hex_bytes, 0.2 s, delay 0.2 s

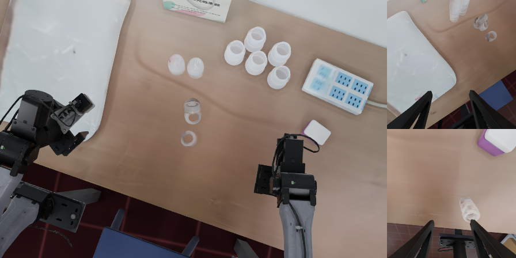R 202 1302 -17, 1 100 4, 98 -1 -19, 67. L -281 1245 122, 37 89 28, 62 -1 -78, 69. Camera 1412, 0 100 9, 100 0 0

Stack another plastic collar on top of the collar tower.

8446AF82780381489F41A8008008008008008003D6
